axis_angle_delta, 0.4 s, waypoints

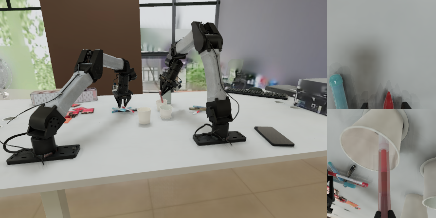R 369 -147 112, 3 48 -87, -82 -49 -30, 8. L 474 77 23, 21 12 -97, 49 -87 0, 35. Camera -580 22 329, 94 -18 -31, -18 -98 0

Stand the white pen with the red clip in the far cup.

right position: 0.0 0.3 -0.8; rotation: 0.69 -0.08 0.72 1.7; gripper: 3.6
left position: 0.0 -0.3 -0.8; rotation: 0.56 0.50 -0.66 0.8; gripper: 3.4
